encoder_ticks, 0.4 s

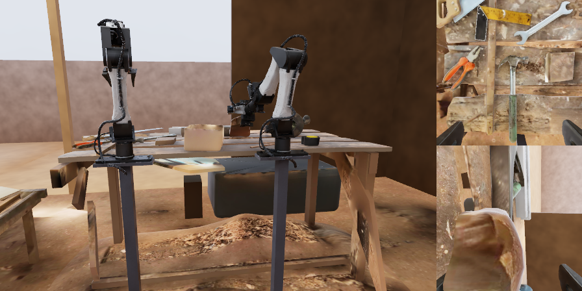R joints 11 77 29 22 -3 -82, 378 -225 126, 87 23 -43, 45 -6 89, 94. L joints 13 78 98 -83 6 12, 278 360 296, 46 1 -89, 1 -100 0, 94. Camera -1000 87 237, 97 -13 -19, -13 -99 -1
2176,2924,2379,2303,2011,1118,94,2200,2931,3159,1102,2113,2179,94

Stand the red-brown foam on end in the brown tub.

2164,2940,2435,2215,1992,1148,94,2200,2931,3159,1102,2113,2179,94
